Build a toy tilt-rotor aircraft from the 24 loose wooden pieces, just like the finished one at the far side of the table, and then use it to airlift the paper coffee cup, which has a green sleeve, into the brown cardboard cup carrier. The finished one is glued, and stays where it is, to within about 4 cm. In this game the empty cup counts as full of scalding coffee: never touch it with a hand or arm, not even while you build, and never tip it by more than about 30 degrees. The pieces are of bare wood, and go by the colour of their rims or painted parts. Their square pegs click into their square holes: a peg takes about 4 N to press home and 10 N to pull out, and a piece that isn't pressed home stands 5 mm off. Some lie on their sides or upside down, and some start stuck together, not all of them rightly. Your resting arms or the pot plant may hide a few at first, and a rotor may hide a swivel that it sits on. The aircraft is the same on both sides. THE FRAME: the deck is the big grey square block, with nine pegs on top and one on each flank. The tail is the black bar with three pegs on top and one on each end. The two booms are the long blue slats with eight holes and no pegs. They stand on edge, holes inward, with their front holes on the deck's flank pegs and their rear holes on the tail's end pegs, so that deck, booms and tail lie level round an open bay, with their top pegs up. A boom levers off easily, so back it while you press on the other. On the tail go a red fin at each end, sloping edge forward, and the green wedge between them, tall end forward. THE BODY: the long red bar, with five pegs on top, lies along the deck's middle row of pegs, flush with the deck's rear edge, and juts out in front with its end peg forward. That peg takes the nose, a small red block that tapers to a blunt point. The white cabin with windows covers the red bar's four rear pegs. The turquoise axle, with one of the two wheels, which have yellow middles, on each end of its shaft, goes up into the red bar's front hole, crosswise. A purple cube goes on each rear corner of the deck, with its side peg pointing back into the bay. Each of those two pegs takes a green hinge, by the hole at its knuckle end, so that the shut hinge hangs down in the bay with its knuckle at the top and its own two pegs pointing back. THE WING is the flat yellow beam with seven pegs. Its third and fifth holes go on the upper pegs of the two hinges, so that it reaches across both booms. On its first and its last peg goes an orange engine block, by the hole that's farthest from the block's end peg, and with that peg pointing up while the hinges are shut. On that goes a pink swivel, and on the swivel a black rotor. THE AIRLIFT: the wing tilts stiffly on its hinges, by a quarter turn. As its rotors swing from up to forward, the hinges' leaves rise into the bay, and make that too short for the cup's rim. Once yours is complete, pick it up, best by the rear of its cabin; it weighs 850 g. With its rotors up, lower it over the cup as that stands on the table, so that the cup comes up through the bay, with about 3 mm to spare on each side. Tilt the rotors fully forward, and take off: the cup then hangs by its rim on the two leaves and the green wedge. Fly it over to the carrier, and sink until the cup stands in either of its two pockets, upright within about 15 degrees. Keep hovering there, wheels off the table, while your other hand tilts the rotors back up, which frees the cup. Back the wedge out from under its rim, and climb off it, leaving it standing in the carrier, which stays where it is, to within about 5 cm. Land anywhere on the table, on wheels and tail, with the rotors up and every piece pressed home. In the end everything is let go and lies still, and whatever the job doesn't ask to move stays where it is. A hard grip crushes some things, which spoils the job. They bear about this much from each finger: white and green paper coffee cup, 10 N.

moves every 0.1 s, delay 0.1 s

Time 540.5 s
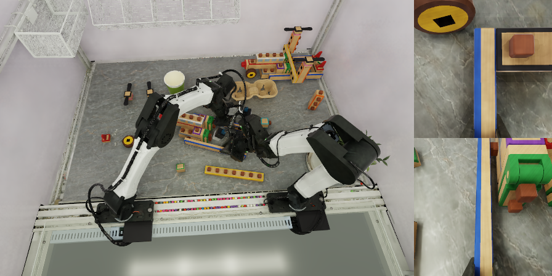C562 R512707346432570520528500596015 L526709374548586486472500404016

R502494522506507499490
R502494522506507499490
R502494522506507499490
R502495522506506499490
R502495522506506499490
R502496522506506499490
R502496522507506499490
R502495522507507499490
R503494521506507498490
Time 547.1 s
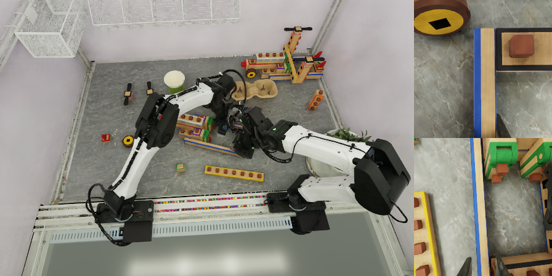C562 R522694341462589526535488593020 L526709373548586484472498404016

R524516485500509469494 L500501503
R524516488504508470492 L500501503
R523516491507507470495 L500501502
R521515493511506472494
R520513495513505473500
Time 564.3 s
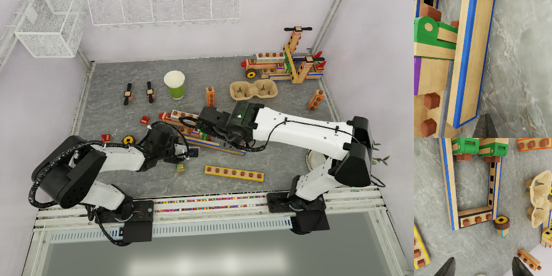C562 R517665345507588547522453585054 L476707351549572549495558419000

R471495511483499503500
R468496513484499505500
R466501516484499506500
R466504517484498507500
R464506521484498509500
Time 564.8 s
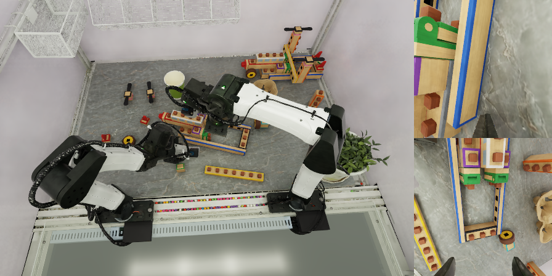C562 R506662352501595532526469591054 L476707351549572549495558419000

R464509524485497510500
R465512525485497511500
R465512525485497512500
R473510516488497509500
R477516514489496509500
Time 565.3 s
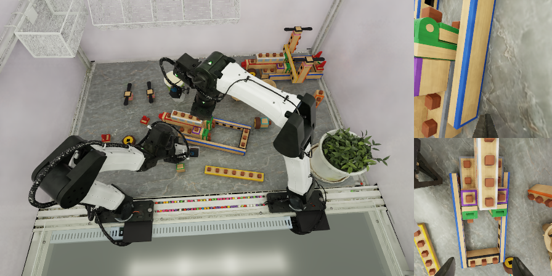C562 R494665365489598518530486594054 L476707351549572549495558419000

R480520512490496509500
R479521515491497510500
R478520518493498510500
R480514513495497509500
R481512508497497507500
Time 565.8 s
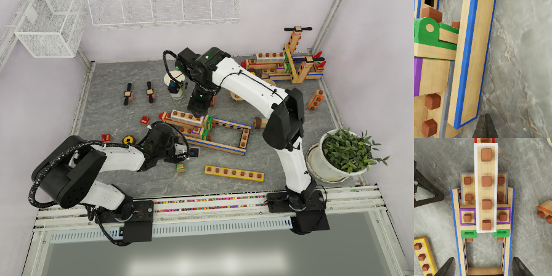C562 R490672370481598508529498596054 L476707351549572549495558419000

R484512504499497506500
R485514503499498504500
R487517502498498503500
R489517501498498502500
R489520500498498502500
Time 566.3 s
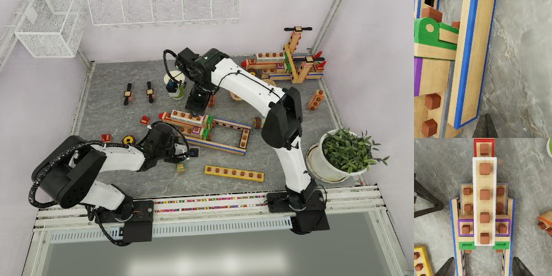C562 R487674371478597508528498596054 L476707351549572549495558419000

R490521499497499501500
R490519499498499501500
R490514500
R492513499
R493511499497499501500
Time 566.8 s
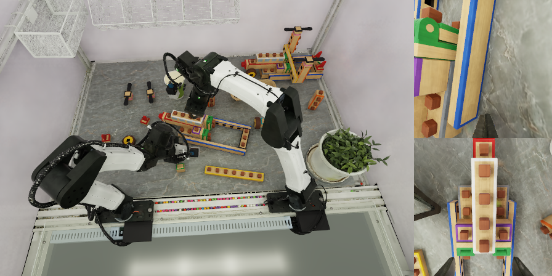C562 R487676371477597508528498596054 L476707351549572549495558419000

R493512499497499501500
R493511498497499501500
R494510498
R496507499
R498504499
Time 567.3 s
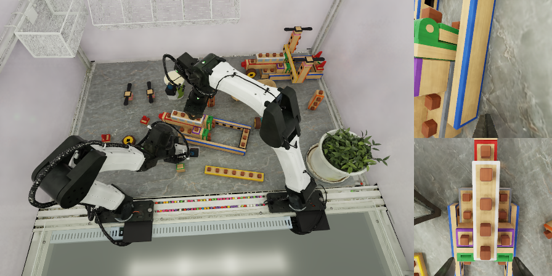C562 R486679371477597506528501596054 L476707351549572549495558419000

hold
hold
hold
hold
R500505502501500500500
R500509505502501501500
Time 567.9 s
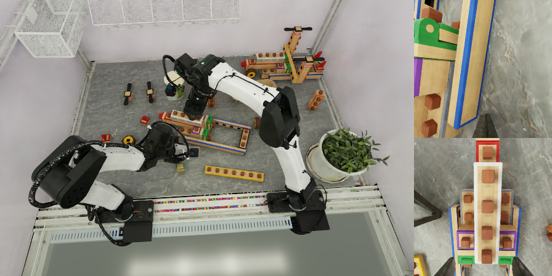C562 R485679371476597506528501596054 L476707351549572549495558419000

R498513505
R495512505
R492509505503500502500
R492510505503500502500
R494513505
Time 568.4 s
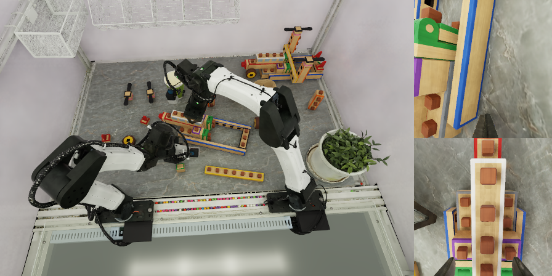C562 R484686372476597506528501596054 L476707351549572549495558419000

R494515504
R495512504
R495509503
R495507502
R495507502
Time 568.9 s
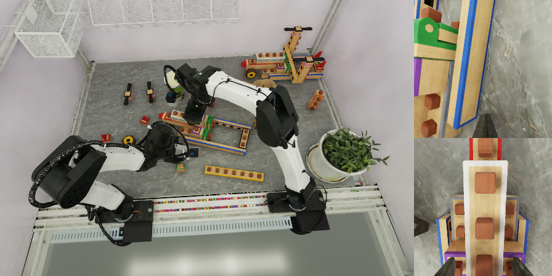C562 R484690372475597507528501596054 L476707351549572549495558419000

R495508502
R496508501
R496508500
R497505500
R497503500
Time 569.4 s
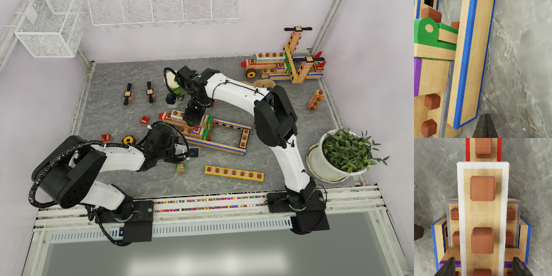C562 R483693373475597507528500596054 L476707351549572549495558419000

R497501500
R497501499
R498500499
R498500499
R498500499
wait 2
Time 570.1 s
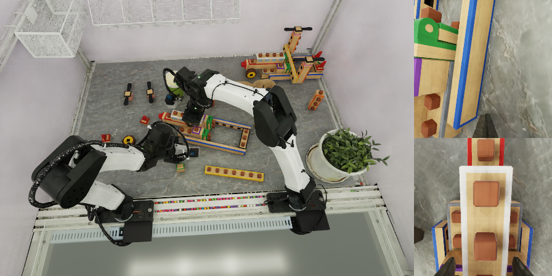C562 R482693372475597507528500596054 L476707351549572549495558419000

hold
hold
hold
R500499501500500500460
R500499501500500500460
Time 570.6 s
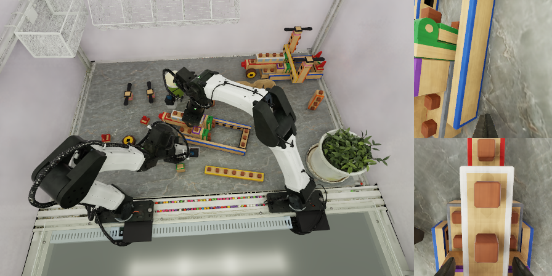C562 R482694373475597507528500596035 L476707351549572549495558419000

R500499501500500500465
R500500500500500500469
R500499500500500500469
R500500500500500500469
L503501506501500499500
L505502512502499497500
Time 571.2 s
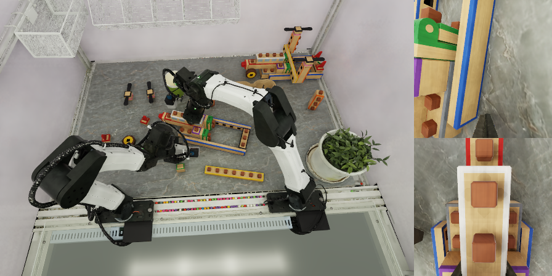C562 R482693373475597508528500596031 L476707351549572548495558419000

L506501514502499497500
L506496516503499497500
L506491516504499496500
L505491516504499497500
L503493515504499497500
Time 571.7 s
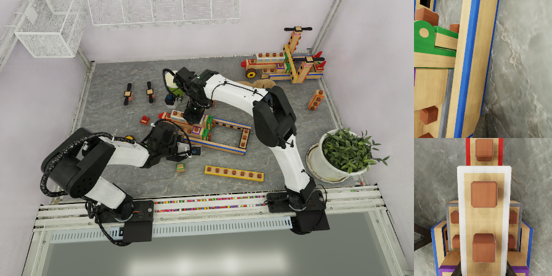C562 R482693373475597508528500596031 L479709354550572548494558419000

R500500499 L504492516504499497500
R497500495499499501490 L506487519506498495500
R495500491498499502490 L509481525509498494500
R493500484495498502490 L510476529511497493500
R492500479494497502490 L510473531512497493500
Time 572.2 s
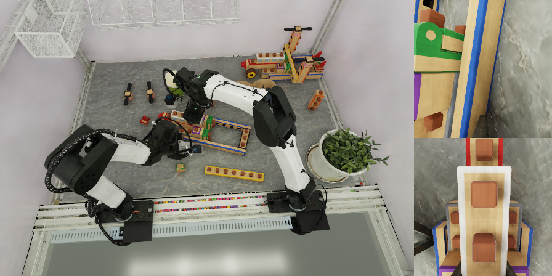C562 R482693373475597508528500596031 L480709356551572547494557418000

R492500480494497502490 L509473528512497493500
R492500480494497502490 L509473527512497493500
R492500480494497502490 L509473527512497493500
R492500480494497502490 L508473527512497493500
R492500480494497502490 L508473527512497493500
R493500480494497502490 L509473527512497493500
R493500481494497502490 L509473527512497493500
R493500481494497502490 L508473527512497493500
R493500481494497502490 L508473528512497493500
R493500481494497502490 L508473527512497493500
R493500481494497502490 L508473527512497493500
R493500481494497502490 L508473527512497493500
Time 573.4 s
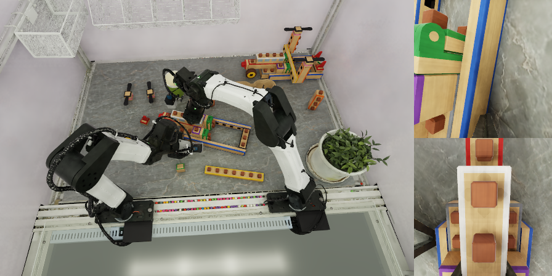C562 R482693373475597508528500596031 L480709356551572547494557418000

R493500481494497502490 L509473527512497493500
R493500481494497502490 L508473527512497493500
R493500481494497502490 L508473527512497493500
R493500481494497502490 L508473527512497493500
R493500481494497502490 L508473527512497493500
R493500481494497502490 L508473527512497493500
R493500481494497502490 L509473527512497493500
R493500481494497502490 L508473527512497493500
R493500481494497502490 L508473527512497493500
R493500481494497502490 L508473527512497493500
R493500481494497502490 L508473527512497493500
R493500481494497502490 L508473527512497493500
R493500481494497502490 L508473527512497493500
R493500481494497502490 L508473527512497493500
R493500481494497502490 L508473527512497493500
R493500481494497502490 L508473527512497493500
R493500481494497502490 L508473527512497493500
R493500481494497502490 L508473527512497493500
R493500481494497502490 L508473527512497493500
R493501479493497502490 L508473530512496493500
R493501479493497502490 L508473530512496493500
R493500479493497502490 L508473529513496493500
R493500479493497502490 L508473530513496493500
R493500479493497502490 L508473529513496493500
R493501479493497502490 L508473529513496493500
R493501479493497502490 L508473529513496493500
R493500479493497502490 L508473529513496493500
R493500479493497502490 L508473530513496493500
R493500479493497502490 L508473529513496493500
R493500479493497502490 L508473529513496493500
R493500479493497502490 L508473529513496493500
R493500479493497502490 L508473530513496493500
R493500479493497502490 L508473529513496493500
R493501479493497502490 L508473530513496493500
R493501479493497502490 L508473530513496493500
R493501479493497502490 L508473529513496493500
R493501479493497502490 L508473529513496493500
R493500479493497502490 L508473530513496493500
R493500479493497502490 L508473529513496493500
R493500479493497502490 L508473529513496493500
R493501479493497502490 L508473529513496493500
R493500479493497502490 L508473529513496493500
R493500479493497502490 L508473530513496493500
R497500490497499501490 L504481517509497495500
R499500500500500501490 L501488507506498497500
R500500503501501500490 L500491504505498498500
R502500509503502500490 L498496497503499499500
R503500514505502500490 L494500493501499500500
R504500518506503500490 L493503488499499500500
R505499521507503499490 L493505486498499501500
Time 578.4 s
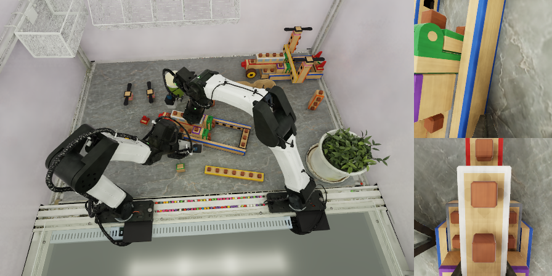C562 R482693373475597508528500596031 L479709355551573546494557418000

R506499524508504499490 L493506486
R506499525508504499490 L493505488498499501500
R506499524508504499490 L492504489
R506499524508504499490 L492502489
R506499524508504499490 L492503489
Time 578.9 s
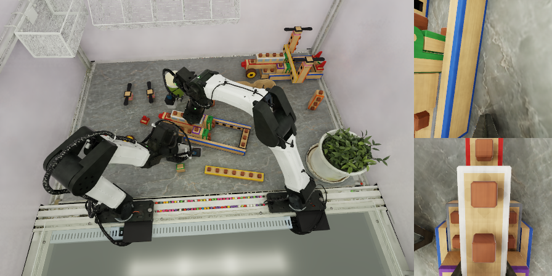C562 R482693373476597508528500596031 L479710351551573544492556417000

R506499524508504499490 L492502489499497501500
R506499524508504499490 L491503489499497501500
R504499521508503499490 L492502491499497500500
R503499521508503500490 L492503494498496500500
R503499520507503500490 L493503496499496500500
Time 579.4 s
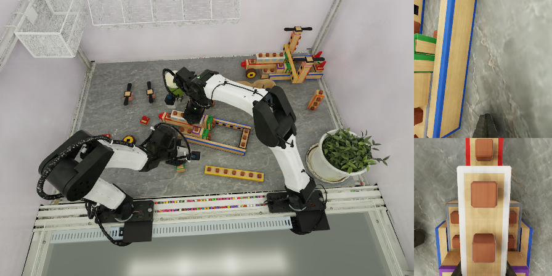C562 R482693373476597508528500596031 L478710349552574544491556417000

R503499520507503500490 L493502497499497500500
R503499519507503500490 L493502497499497501500
R502499519507502500490 L494502497499497501500
R502499519507502500490 L494502497499497501500
R503499519507503500490 L496502498
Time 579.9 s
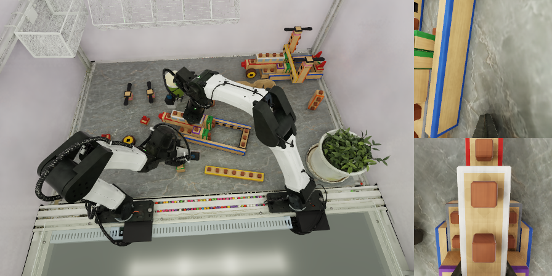C562 R482693373475597508528500596031 L477710348550574545493555417000

R503499519507503500490 L497502498
R502499519507503500490 L498502499
R502499519507502500490 L499502499
R502499519507502500490 L499502499
R503499519507503500490 L499502499
R502499519507503500490 L499502499
R503499519507503500490 L499502499
R502499519507502500490 L499502499
R503499519507502500490 L499502499
R503499519507503500490 L499502499
R502499519507503500490 L499502499
R503499519507503500490 L499502499
R503499519507502500490 L499502499
R502499519507502500490 L499502499
R502499519507503500490 L499502499
R503499519507503500490 L499502499
R503499519507503500490 L499502499
R503499520508503499515 L499502499
R503499522509503499515 L499502499
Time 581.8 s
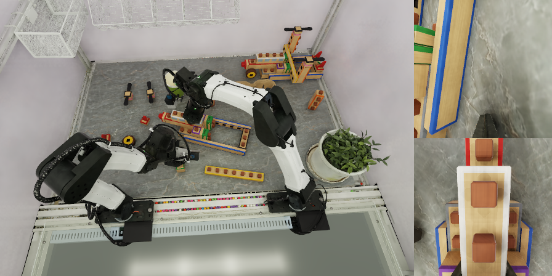C562 R482694373476597508528499596032 L477710348550574545494555417000

R503499522509503499513 L499502499
R503497513504502500500
R504496506
R504496502
R504496501
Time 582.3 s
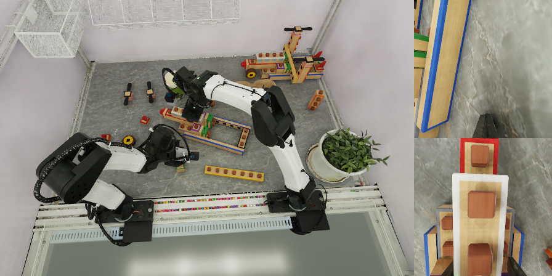C562 R482695378477596517531491595045 L477710348550574545494555417000

R504496500
R504496500
R503496499
R503497497
R501497496
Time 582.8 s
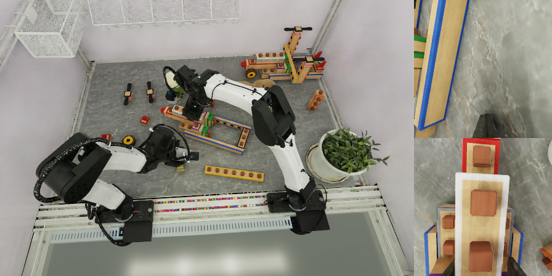C562 R482694380476596518532491594045 L477710348550574545494555417000

R501498495
R501498495
R501499495
R500499495
R500499495
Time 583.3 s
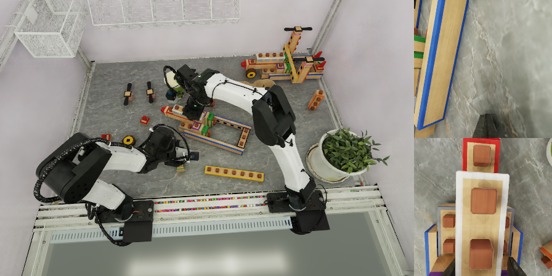C562 R483694380477596517532491594045 L477710348550574545494555417000

R500499496
R499499497
R498498497
R497498497
R497498498
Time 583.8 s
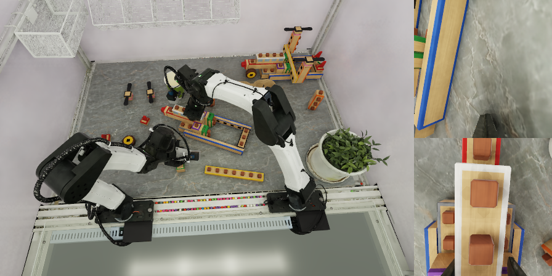C562 R484694380478596516532491594045 L477710348550574545494555417000

R497498498
R497498498
R498498499
R498498499
R499498499
R499498499 L499499498
L498497497
L498497497
L498497497
L500497498
L500497498
L500497498
L500497499
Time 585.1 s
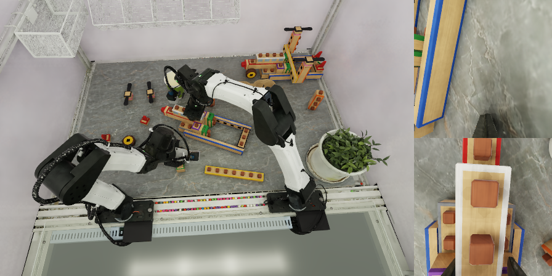C562 R483694380477596517532491594045 L476710347549575545494554416000

L501497499
L502497500
R500502500 L502497501
R501503500 L502497501
R501502500 L502497501
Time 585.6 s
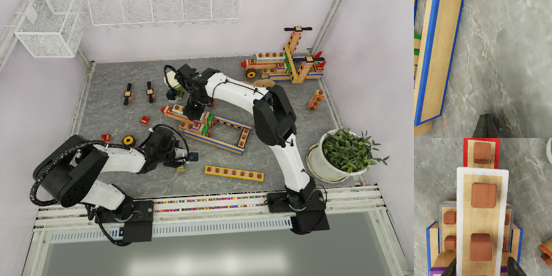C562 R483693380477596517532491594045 L476710347549575544493554416000

R500502499 L502497502
R500502499 L502497502
R500502499 L503497502
R501502500 L503497502
R501502500 L502497502
R501502500 L502497502
R500502499 L503497502
L502497502
L502497502
L502497502
L502497502
L502497502
L502498502
L502498502
L502498502
L501498502
L502498502
L502498502
L501498502
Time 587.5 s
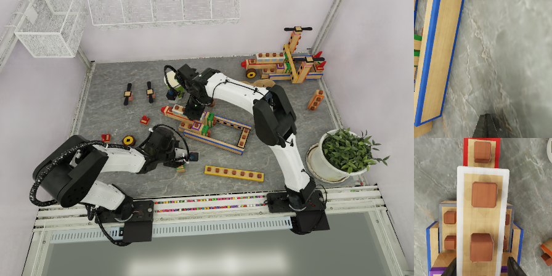C562 R483693380477596517532491594045 L476710347549575544493554416000

hold
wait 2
R502490499 L494493497
R504478497501500501500 L488486493499499501500
R508462497502502502500 L481479486
R510446498504503503500 L476481479496500503500
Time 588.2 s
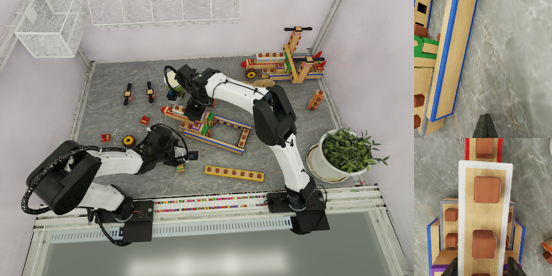C562 R485693378478596515532492594045 L476703347552571548495558419000

R508447508509509507500 L471485475494500505500
R505456518514515509500 L470488472492500506500
R506473525516520510500 L478487477491501507500
R508487529516522510500 L487482483491501507500
R508491532516523511500 L493490489492501506500
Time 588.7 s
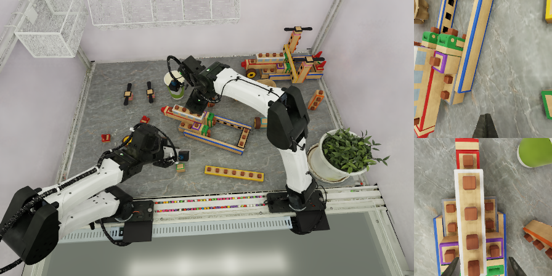C562 R488683381475592529546485587045 L471689342552570548495559420000

R506486535518524514500 L493500491493501505500
R505480536520524516500 L492510490493500505500
R506480536521525517500 L493510492494500504500
R508483535520525518505 L495507494496500503500
R510484532520525519505 L496505496497500503500
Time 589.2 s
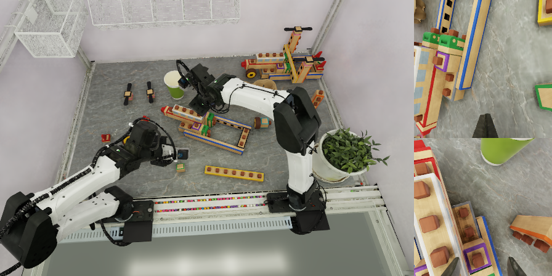C562 R492686387473583548568481571048 L469689340550574545493555417000

R513483529520524520500 L497503497497500502500
R516485526520524520500 L498502499
R518486523519523521500
R519486520520523522500
R519483517519522522500
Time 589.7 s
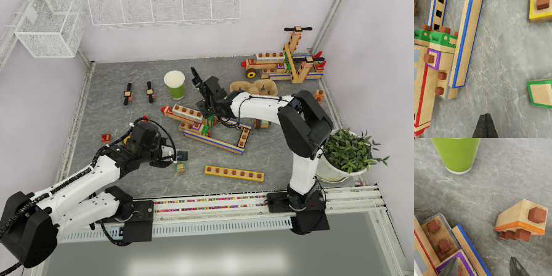C562 R498689390472571565585486551049 L469690339549576543492553416000

R520484515518520520500
R518483514516518517500
R510474516515514515500
R503469521514510514500
R499470523513508512500
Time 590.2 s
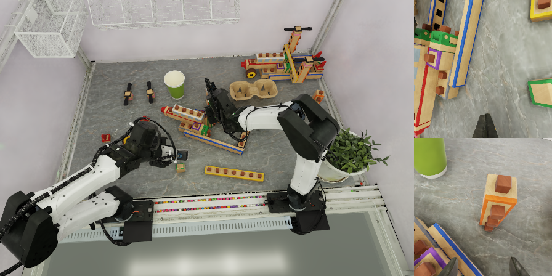C562 R505692391475561575593493537049 L469690339549576543493553416000

R500476522511507510500
R501483519509507508500
R501488518508506507500
R502493518507506506500
R502496517506506505500
